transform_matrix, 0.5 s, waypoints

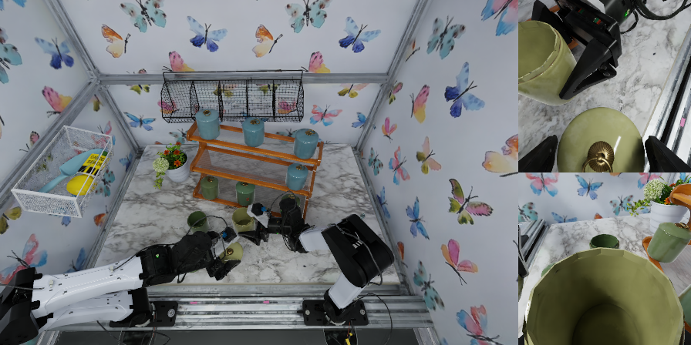R 262 -13 113, 20 95 -25, 98 -21 -2, 78. L 152 29 138, 41 -64 -65, -85 -52 -2, 79. Camera -122 -59 872, 63 -1 -78, -1 -100 0
right matrix: 0.074 0.977 0.200 0.262 0.245 -0.212 0.946 -0.013 0.967 -0.021 -0.255 0.113; gripper: 0.078
left matrix: 0.328 -0.852 0.409 0.152 -0.564 -0.524 -0.639 0.029 0.758 -0.021 -0.652 0.138; gripper: 0.079

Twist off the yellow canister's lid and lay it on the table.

right matrix: 0.115 0.907 0.405 0.292 0.212 -0.421 0.882 0.001 0.970 -0.015 -0.241 0.083; gripper: 0.037
left matrix: 0.199 -0.944 0.262 0.146 -0.567 -0.329 -0.756 0.008 0.800 0.002 -0.600 0.082; gripper: 0.038
